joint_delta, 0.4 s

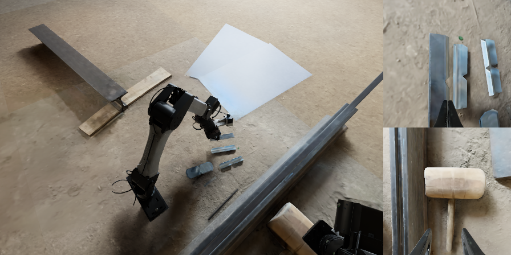R joints 34 90 91 -71 12 28, 308 -148 325, 39 1 -92, 6 -100 1, 39. L joints 17 126 73 -25 27 34, 422 355 59, 31 -38 -87, -40 -89 24, 3. Camera 12 16 902, 34 46 -82, 81 -59 0

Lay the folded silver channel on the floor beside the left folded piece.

R500500500500500500501 L510529491526521520497
